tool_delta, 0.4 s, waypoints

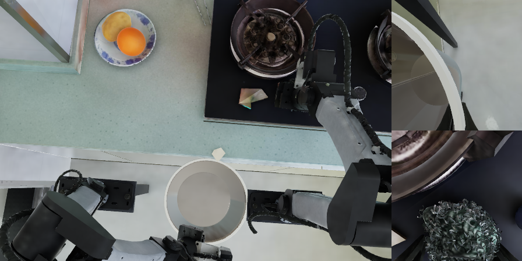R 270 785 232, 5 96 27, 99 0 -15, 75. L 14 854 -154, 40 91 8, -17 15 -97, 12. Camera 816, 0 98 18, 100 0 0

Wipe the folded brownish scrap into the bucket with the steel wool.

R505500497501501499501 L500500500501500500488
